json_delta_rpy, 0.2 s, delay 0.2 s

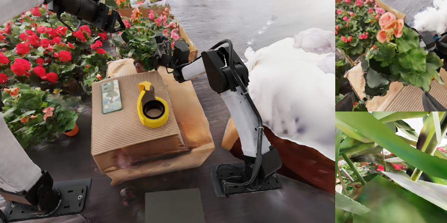R 554 25 358, 36 93 6, 93 -36 -5, 42. L 486 113 530, 61 -49 -63, -63 -78 0, 81. Camera -77 -1 790, 57 -11 -82, -11 -99 5

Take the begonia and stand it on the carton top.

{"right": {"position": {"x": 4.7, "y": -22.3, "z": -1.7}, "rotation": {"roll": -0.2, "pitch": 0.0, "yaw": -4.8}, "grip": 0.40}, "left": {"position": {"x": -14.4, "y": 16.7, "z": -18.0}, "rotation": {"roll": 0.0, "pitch": -0.3, "yaw": 5.3}, "grip": 0.90}}
